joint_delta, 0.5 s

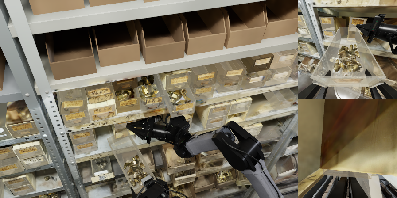R joints 32 138 83 62 -35 91, 474 157 101, 40 91 10, 7 8 -99, 4. L joints -54 100 5 71 -67 -27, 267 156 24, 96 25 -15, 26 -96 7, 83. Camera -183 255 979, 65 -17 -74, -25 -97 0

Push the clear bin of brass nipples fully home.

R506475465485455508496 L479516474480506489489
